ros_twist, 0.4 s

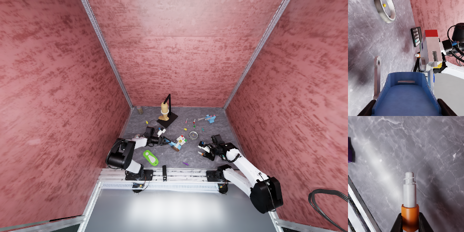R 140 -201 67, 10 42 -90, 84 -52 -15, 17. L 225 93 108, -1 -96 -28, -27 -27 93, 68. Camera -130 52 873, 64 0 -77, 1 -100 1

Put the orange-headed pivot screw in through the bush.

right_twist: {linear: {x: 0.019, y: 0.063, z: 0.075}, angular: {x: 0.21, y: 0.55, z: -0.43}}
right_gripper: {position: 0.000}
left_twist: {linear: {x: 0.000, y: 0.000, z: 0.000}, angular: {x: 0.00, y: 0.00, z: 0.00}}
left_gripper: {position: 0.027}
